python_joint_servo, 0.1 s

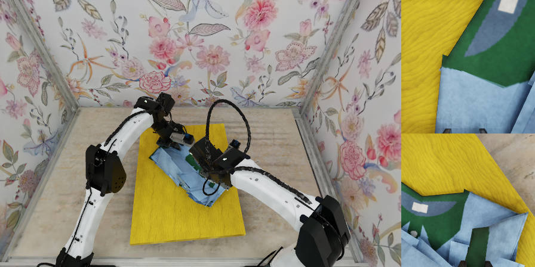R joints 43 86 72 -56 23 70, 288 -126 162, 50 -7 -86, -46 -87 -20, 12. L joints -24 144 143 -77 25 91, 447 19 100, -1 -46 -89, -88 42 -21, 20. Camera -133 -64 877, 64 0 -77, 0 -100 0
right.servo_j([0.753, 1.497, 1.259, -0.980, 0.402, 1.215])
right.gripper.move(0.012)
left.servo_j([-0.424, 2.522, 2.499, -1.349, 0.443, 1.582])
left.gripper.move(0.020)

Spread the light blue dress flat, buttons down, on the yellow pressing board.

right.gripper.move(0.008)
left.servo_j([-0.428, 2.542, 2.510, -1.350, 0.471, 1.590])
left.gripper.move(0.014)
